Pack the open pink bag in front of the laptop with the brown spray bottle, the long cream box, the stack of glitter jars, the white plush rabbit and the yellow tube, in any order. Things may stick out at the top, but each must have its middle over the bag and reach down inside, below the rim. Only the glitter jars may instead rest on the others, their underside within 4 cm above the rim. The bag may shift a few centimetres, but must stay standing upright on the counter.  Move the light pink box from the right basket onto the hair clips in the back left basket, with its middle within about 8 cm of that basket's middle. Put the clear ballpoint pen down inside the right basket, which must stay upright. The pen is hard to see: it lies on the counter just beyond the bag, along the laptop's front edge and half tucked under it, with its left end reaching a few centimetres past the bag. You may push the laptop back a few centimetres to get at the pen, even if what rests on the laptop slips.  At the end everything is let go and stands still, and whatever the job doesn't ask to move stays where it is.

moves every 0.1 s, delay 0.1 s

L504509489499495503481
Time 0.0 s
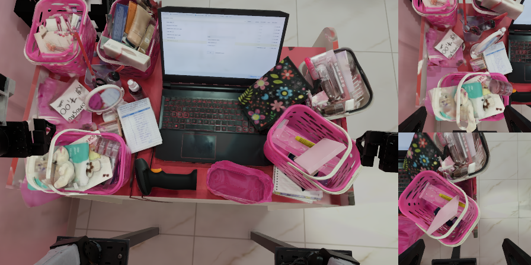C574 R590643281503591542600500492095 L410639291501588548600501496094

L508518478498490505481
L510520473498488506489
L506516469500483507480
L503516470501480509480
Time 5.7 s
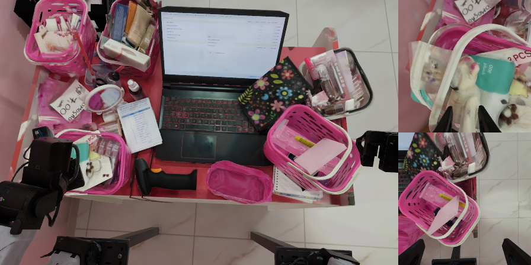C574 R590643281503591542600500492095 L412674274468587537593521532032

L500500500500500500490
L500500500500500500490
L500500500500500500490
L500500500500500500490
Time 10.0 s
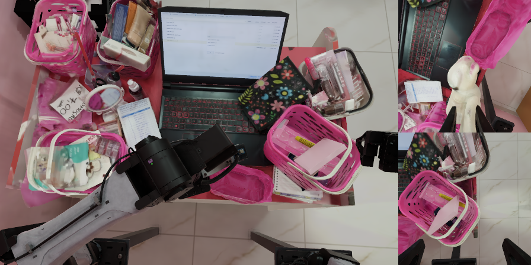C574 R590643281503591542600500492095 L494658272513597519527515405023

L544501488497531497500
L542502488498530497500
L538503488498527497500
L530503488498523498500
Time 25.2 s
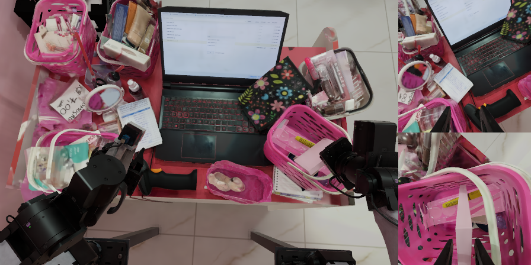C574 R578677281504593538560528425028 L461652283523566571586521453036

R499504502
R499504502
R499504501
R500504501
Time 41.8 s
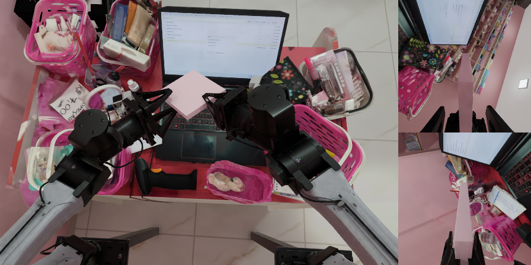C574 R501645308434544561517588455008 L483647309574520564484412545051

L501501500
hold
hold
hold
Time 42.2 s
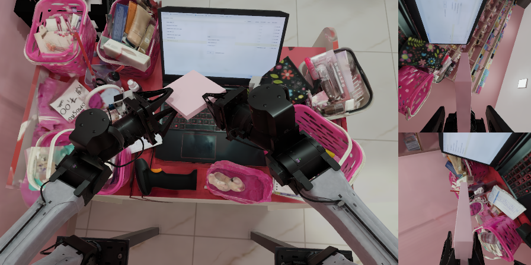C574 R501645308434544561517588455008 L483647309574520564484412546051

L500501500500500500495
L500501499500500500495
L500501500500500500490
L500501500500500500490
L500501499500500500490
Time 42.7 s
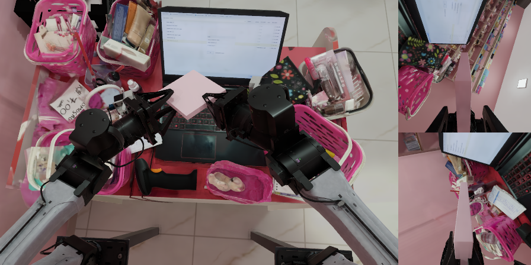C574 R501645308434544561517588455008 L483647309574519564484412546041

L500501499500500500490
L500501499500500500490
L500502500500500500490
L499502500500500501490
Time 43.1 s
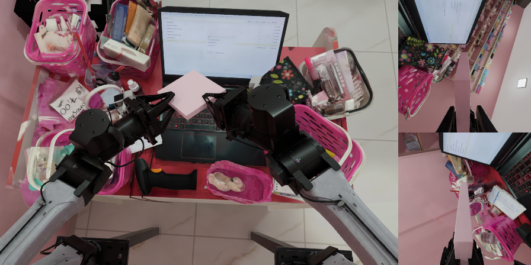C574 R501645308434544561517588455008 L484647309574519564484412545026

L499502500500500501490
L499503499499500501490
R500502499 L499502500499500501491
R500503499 L499502500500500501493
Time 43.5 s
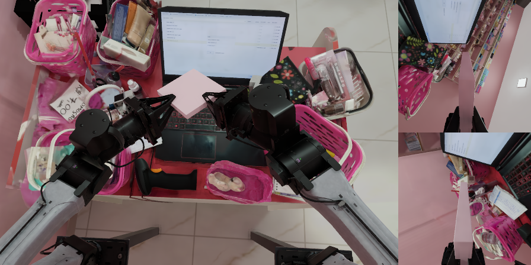C574 R501644308434544561517588456008 L484647309575519564484412545012

R500503499 L499502500500500501494
R500503499 L499502500500500501495
R500503499 L499502500500500500495
R500503499 L500502499500500500495
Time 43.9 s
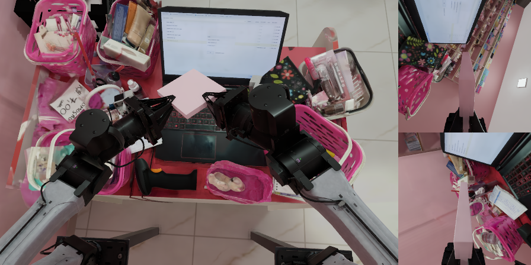C574 R501644308434544561517588456008 L484647309575519564484412545008

R500503499 L500502499500500500495
R500503499 L500502499500500500505
R500503499
R500503499
R500503499
R500502499
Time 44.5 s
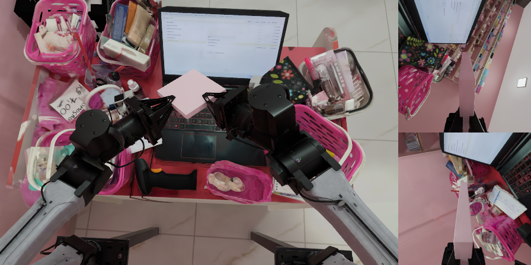C574 R501644308434544561517588455008 L484647309575519564484412545008

hold
hold
hold
hold
R500500500501499500525
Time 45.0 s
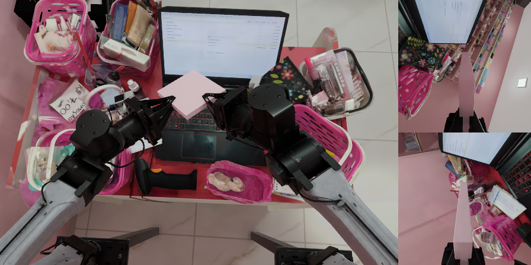C574 R501645308434544561517588455008 L484647309575519564484412545008

R500500500501500500525
R500499499501499500516
R500498500 L501496500
R500496501 L501495500501500500505
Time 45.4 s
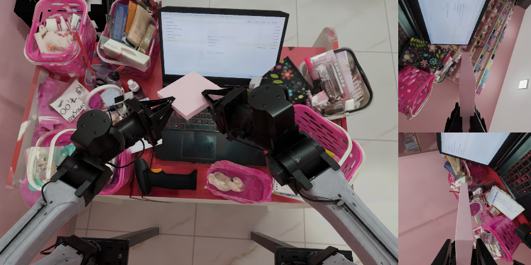C574 R501646308434545561518587455032 L483649309574520564484413546009

R499496500 L501495500
R500497500 L500495501
R500497500 L500494501
R500497501 L501494501
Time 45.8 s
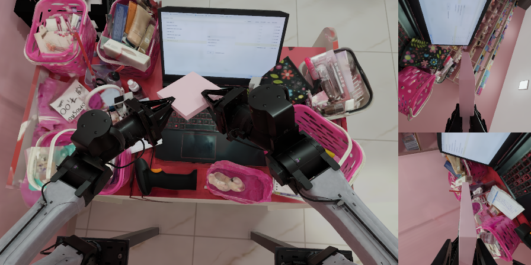C574 R501645308434545561518588455032 L483649309574521564484413546009

R500498500 L501494500
L501494501
L501494501
L500495500
